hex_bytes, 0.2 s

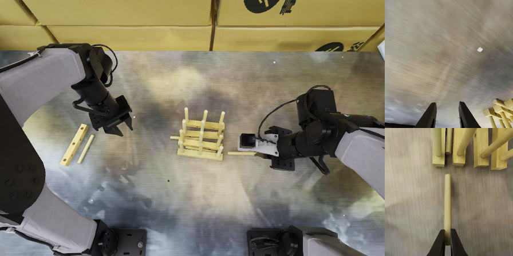R 184 521 150, -38 92 12, 10 -9 99, 8. L -202 521 223, 17 97 -18, 84 -5 53, 30. Camera 572, 0 92 40, 100 0 0

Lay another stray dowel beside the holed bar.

800800800800800800FFF7638CF81776982B63CAB5
